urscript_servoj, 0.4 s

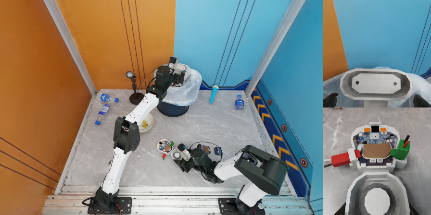R joints 49 96 19 41 -1 0, 235 -32 13, 53 62 -57, 76 -65 0, 62. L joints -28 139 135 -1 0 1, 631 -23 305, 88 -46 -8, -46 -89 0, 92. Camera -123 51 882, 63 1 -77, 1 -100 -1
servoj([0.8527, 1.6691, 0.3362, 0.7228, -0.0090, -0.0034]) # right
rq_move(85) # right
servoj([-0.4836, 2.4290, 2.3570, -0.0109, -0.0001, 0.0091]) # left
rq_move(4) # left

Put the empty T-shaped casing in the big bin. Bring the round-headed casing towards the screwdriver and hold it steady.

servoj([0.8510, 1.6781, 0.3167, 0.6500, -0.0009, -0.0077]) # right
rq_move(198) # right
servoj([-0.4771, 2.4023, 2.3706, 0.0215, -0.0030, 0.0061]) # left
rq_move(0) # left
